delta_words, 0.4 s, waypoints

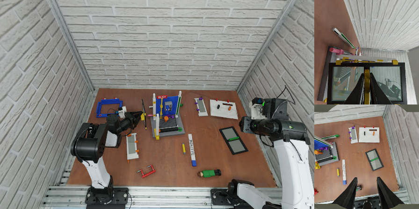R 411 606 366, 8 83 56, 99 1 -15, 42. L -91 749 524, 74 7 67, 1 -100 8, 10. Camera 897, 1 78 62, 100 -1 0

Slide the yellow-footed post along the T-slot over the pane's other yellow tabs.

R right 0 open 1 L right 23 down 6 near 5 tipaway 6 cw 5 tipright 1 close 10
